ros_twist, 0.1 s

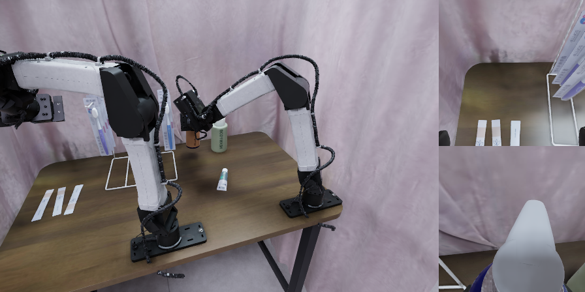R 407 61 165, 92 -9 -39, -11 -99 -3, 56. L 279 507 300, 83 1 -56, 0 -100 -2, 94. Camera -458 237 559, 82 -27 -50, -32 -95 0

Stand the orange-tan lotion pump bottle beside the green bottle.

right_twist: {linear: {x: 0.040, y: 0.002, z: -0.019}, angular: {x: -0.06, y: -0.03, z: -0.05}}
right_gripper: {position: 0.015}
left_twist: {linear: {x: 0.000, y: 0.000, z: 0.000}, angular: {x: 0.00, y: 0.00, z: 0.00}}
left_gripper: {position: 0.094}
